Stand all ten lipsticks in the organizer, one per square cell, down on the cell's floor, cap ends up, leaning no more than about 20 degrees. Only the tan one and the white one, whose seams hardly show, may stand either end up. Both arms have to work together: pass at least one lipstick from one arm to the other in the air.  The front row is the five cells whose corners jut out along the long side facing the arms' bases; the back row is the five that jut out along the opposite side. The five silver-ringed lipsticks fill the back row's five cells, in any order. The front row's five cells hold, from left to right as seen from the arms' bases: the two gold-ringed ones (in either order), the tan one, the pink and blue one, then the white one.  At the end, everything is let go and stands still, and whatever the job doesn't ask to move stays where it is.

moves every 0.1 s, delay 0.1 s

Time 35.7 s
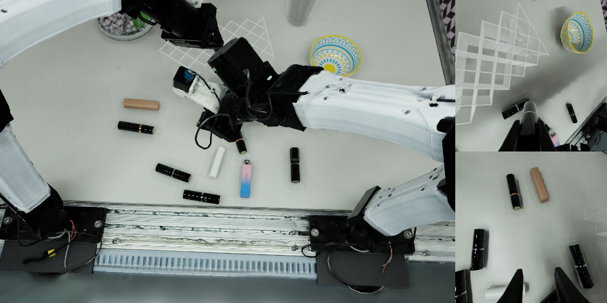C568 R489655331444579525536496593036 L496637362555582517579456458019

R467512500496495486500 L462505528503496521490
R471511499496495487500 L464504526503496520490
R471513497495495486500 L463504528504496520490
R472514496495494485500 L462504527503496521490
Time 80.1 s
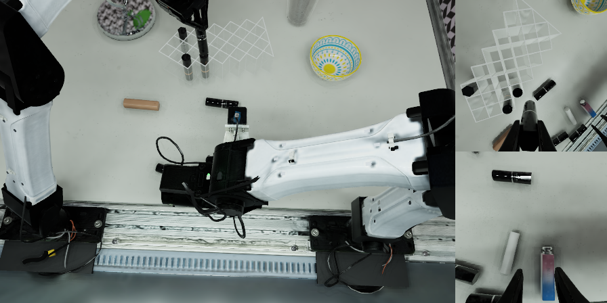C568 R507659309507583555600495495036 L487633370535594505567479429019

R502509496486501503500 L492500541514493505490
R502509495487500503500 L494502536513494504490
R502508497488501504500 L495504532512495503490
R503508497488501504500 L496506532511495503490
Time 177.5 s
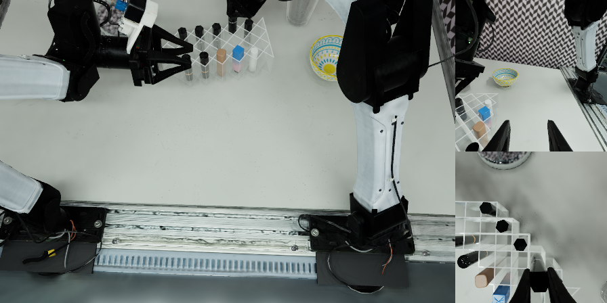C568 R504647393459587526553500585020 L484629348600507500501486401040

hold
R500502499
hold
hold
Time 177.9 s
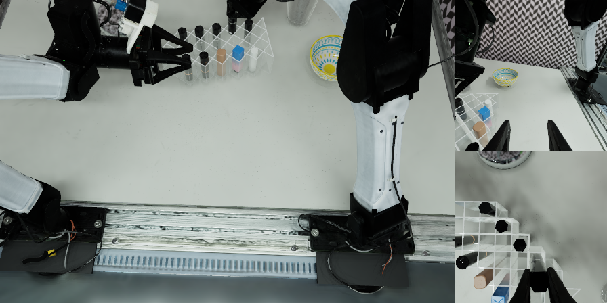C568 R504648393459587526553500585020 L484629348600507500501486401040

hold
R500503499
R499505500
R499509500
R499512500501500501490
R498515500
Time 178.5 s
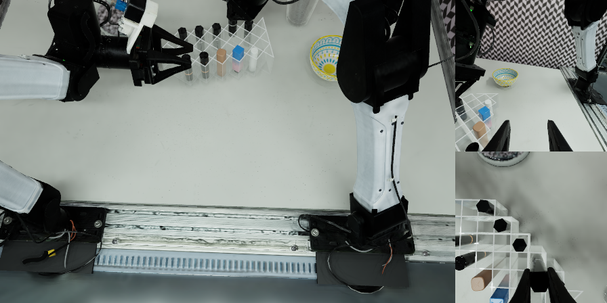C568 R504650392459587526553500585020 L484629348600507500501486401040

R498514501
R498508502
R498506502502500502490
R498503502
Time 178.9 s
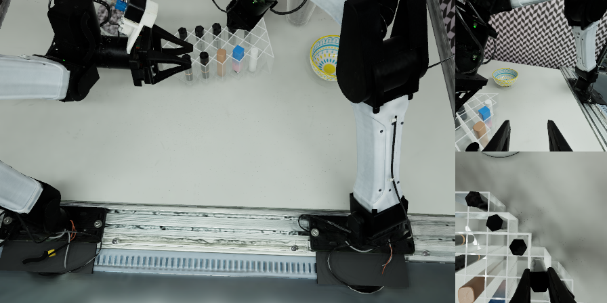C568 R504656392459588525553501585020 L484629348600507500501486401040

R498500502
R498496502502500502514
R499496502501500502512
R499496501501500501509
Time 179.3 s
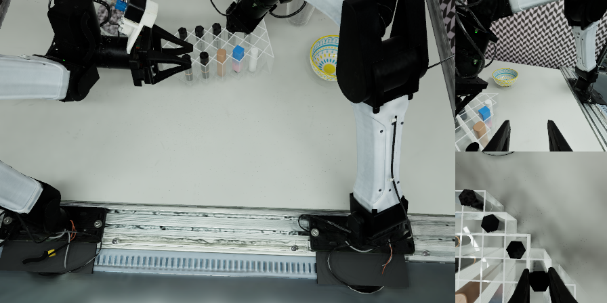C568 R504657392458587526553500584026 L484629348600507500501486401040

R499495501
R499495500
R499495500
R500489500
R500484500
R501474499
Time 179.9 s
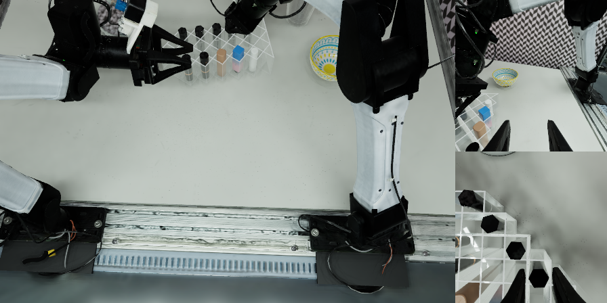C568 R503658392458587526554500584031 L484629348600507500501486401040

R502465499
R508459493501500501505
R515456487500500501505
R523456477500500500509
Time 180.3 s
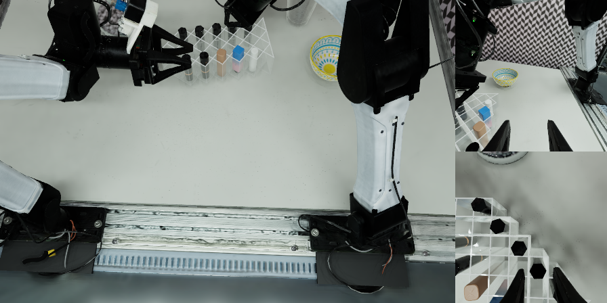C568 R503651392458587526553501585034 L484629348600507500501486401040

R527457471500500500506
R526469475500500500505
R521482480
R514493487
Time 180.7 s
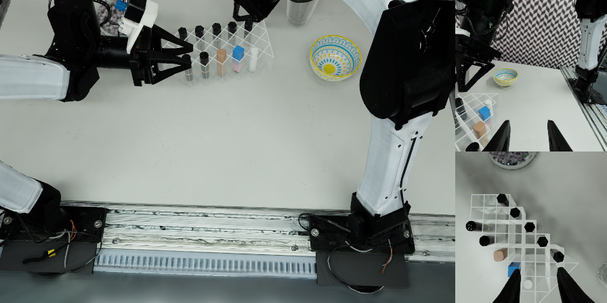C568 R509639385456586528554500584041 L484629348600507500501486401040

R511498488498498498500
R511496488
R511491489
R510490491
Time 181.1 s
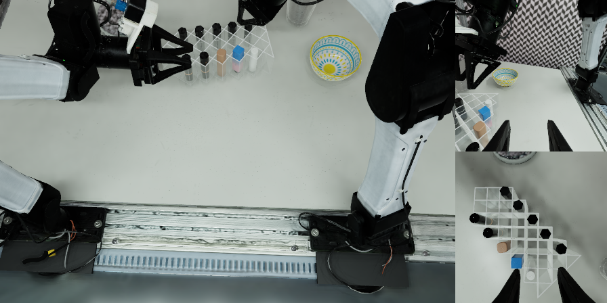C568 R511639382457587526554501584042 L484629348600507501501486401040

R508491494
R507494495
R506496495
R506496496
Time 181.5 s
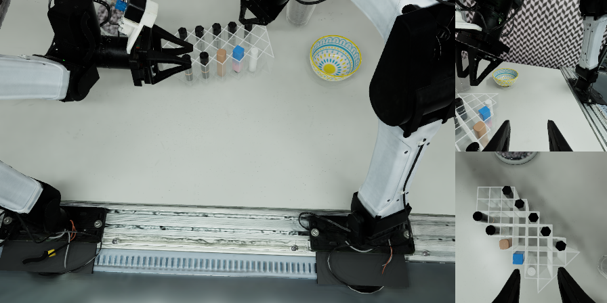C568 R511638382457586526554501584042 L484629348600507501501486401040

R506496496
R506496496
R504497497
R501498498
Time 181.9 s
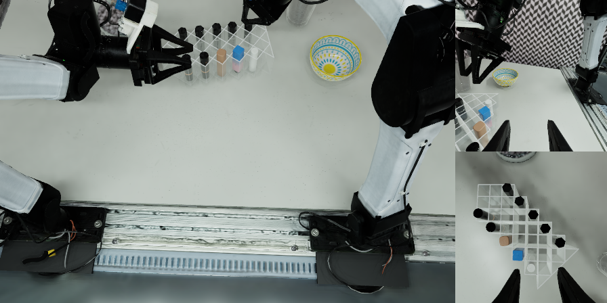C568 R513637381457587526553501585042 L484629348600507501501486401040

hold
hold
hold
hold
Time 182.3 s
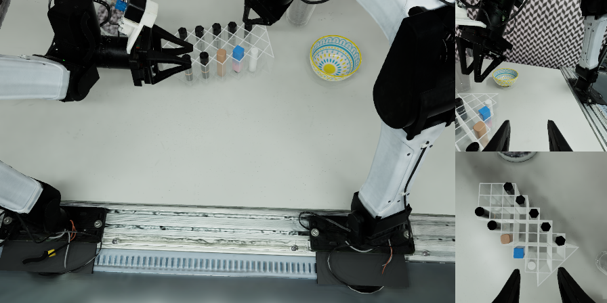C568 R513636380457587526553501585042 L484629348600507501501486401040

hold
hold
hold
hold
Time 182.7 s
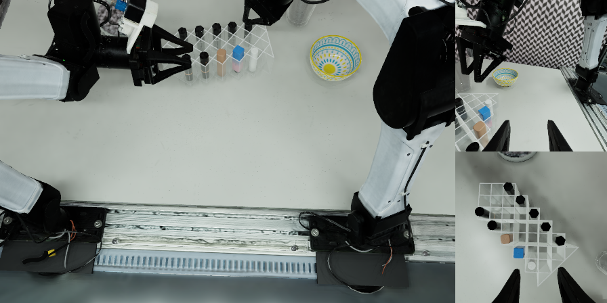C568 R513636380457587526553501585042 L484629348600507501501486401040

hold
hold
hold
hold
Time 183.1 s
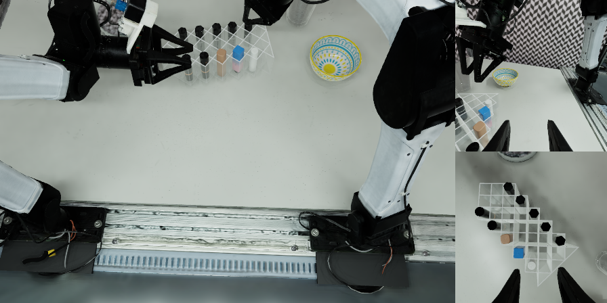C568 R513636380457587526553501585042 L484629348600507501501486401040

hold
hold
hold
hold
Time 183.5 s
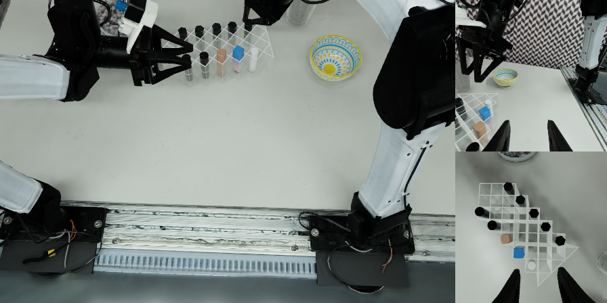C568 R513636380457587526553501585042 L484629348600507501501486401040

done
